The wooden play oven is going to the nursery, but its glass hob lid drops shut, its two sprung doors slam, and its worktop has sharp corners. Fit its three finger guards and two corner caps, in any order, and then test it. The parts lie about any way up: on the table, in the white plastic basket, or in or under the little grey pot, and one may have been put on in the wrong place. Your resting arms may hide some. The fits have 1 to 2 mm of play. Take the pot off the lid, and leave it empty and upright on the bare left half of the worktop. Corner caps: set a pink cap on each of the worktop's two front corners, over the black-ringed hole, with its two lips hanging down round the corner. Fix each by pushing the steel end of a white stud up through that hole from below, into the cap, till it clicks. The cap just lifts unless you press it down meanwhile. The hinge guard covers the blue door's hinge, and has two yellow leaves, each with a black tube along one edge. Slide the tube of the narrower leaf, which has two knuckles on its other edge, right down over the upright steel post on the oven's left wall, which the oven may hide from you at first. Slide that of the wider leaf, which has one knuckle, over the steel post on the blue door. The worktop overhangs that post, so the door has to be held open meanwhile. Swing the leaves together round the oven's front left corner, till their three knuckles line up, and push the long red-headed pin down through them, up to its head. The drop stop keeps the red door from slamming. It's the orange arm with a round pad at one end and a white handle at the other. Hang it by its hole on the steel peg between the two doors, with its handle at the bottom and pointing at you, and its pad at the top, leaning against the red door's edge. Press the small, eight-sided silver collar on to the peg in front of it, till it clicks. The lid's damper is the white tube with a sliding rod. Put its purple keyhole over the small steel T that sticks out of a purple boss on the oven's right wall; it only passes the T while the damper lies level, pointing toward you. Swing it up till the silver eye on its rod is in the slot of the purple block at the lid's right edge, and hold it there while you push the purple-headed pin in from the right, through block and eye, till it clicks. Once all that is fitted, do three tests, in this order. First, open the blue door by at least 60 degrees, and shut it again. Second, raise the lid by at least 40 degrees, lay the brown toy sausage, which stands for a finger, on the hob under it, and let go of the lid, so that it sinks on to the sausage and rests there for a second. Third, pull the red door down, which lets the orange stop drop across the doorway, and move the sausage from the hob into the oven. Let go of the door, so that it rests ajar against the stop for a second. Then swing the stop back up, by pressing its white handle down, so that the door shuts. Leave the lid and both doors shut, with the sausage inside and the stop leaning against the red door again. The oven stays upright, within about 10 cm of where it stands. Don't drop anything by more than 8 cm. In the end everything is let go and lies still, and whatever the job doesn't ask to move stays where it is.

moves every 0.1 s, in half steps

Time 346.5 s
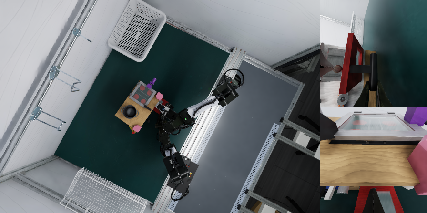C588 R493812267426543551557501582000 L501832254481530593532592477014

R501504501
R501504501
R500504500
R492502500500500503500
R484502499500498506500
R482506502502498507500
R480512506
R486514506504500501500
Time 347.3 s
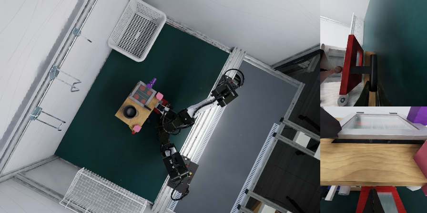C588 R492813266424541550556501583000 L501832254482530594532592477014

R490510507
R492506509
R490502507
R485500510501502504500
R476500513502502507500
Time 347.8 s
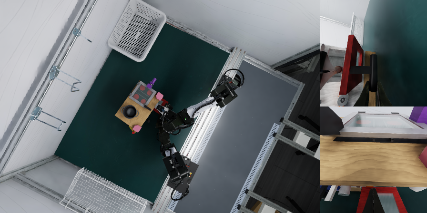C588 R491813266423540550555501583000 L501832254482530594532592477014

R472500517503502508500
R472504520504502507500
R473504522504500507500
R472502520504500507500
R472504520503500506500
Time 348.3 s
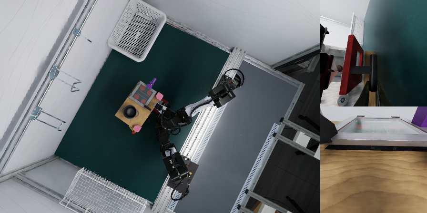C588 R488814269422536552555500583000 L501832254482530594532592477014

R473506519503502506500
R482508516
R489510512501502501500
R492506509
R492504509
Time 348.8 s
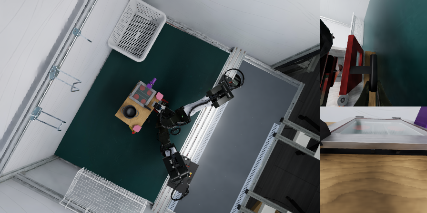C588 R486814270422534552556500583000 L501832254482530594532592477014

R494508509499502499500
R497512511500502497500
R509512506497502492500
R521514501496504487500
R531510494494502486500
R531496488491502489500
R534480477490500493500
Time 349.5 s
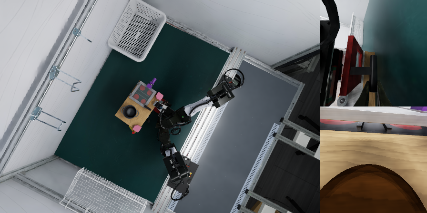C588 R490818272426539555558496581000 L502832254482530594532592476014

R538476472489500492500 L494500500
R536468471487500493500 L494500500
R534460474486500497500 L494500500
R538460472486502497500 L496500499
R541468472487502499500 L496500499
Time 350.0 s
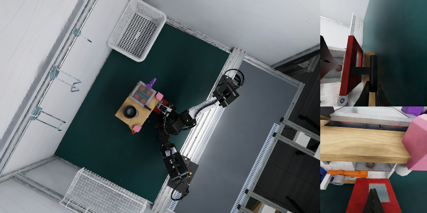C588 R498815266428545553557495582000 L502832254482530594532592476014

R539474474489502497500 L496500499
R528480485490502499500 L496500499
R520476488492502500500 L496500499
R514472488492502503500 L496500499
R512470481492500503500 L496500499
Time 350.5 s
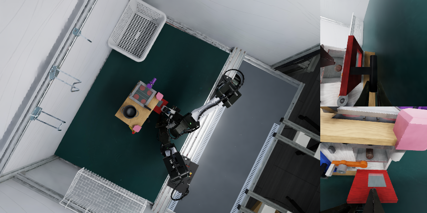C588 R504814263429548552557495582000 L502832254482530594532592476014

R511470480490500504500
R511470483490500504500
R511470486492500503500
R510470484492500503500
R507472487492500503500
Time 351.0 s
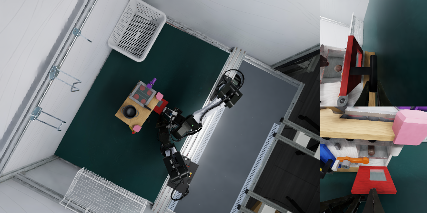C588 R506813260429549550556496583000 L502832254482530594532592476014

R503474491493502504500
R500476494493502504500
R499476496493502504500
R497476494493500504500
R497476494493500504500
